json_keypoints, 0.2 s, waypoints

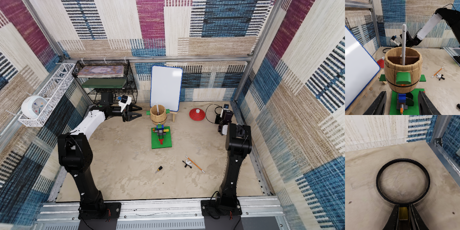R 577 -434 17, 84 -19 -51, -23 -97 0, 11. L 443 114 250, 7 -99 -15, -100 -7 -1, 45. Camera -107 -65 902, 62 -1 -78, -2 -100 -1
{"right": {"points": [476.5, -411.1, 78.7, 580.4, -419.1, 17.2, 573.3, -449.4, 17.1]}, "left": {"points": [434.9, 232.6, 267.9, 410.7, 112.1, 249.3, 475.4, 116.5, 249.7]}}

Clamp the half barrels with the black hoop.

{"right": {"points": [475.6, -410.5, 95.9, 579.7, -423.8, 36.9, 575.3, -443.3, 36.8]}, "left": {"points": [434.8, 232.5, 267.8, 410.1, 112.0, 249.2, 475.8, 116.5, 249.6]}}
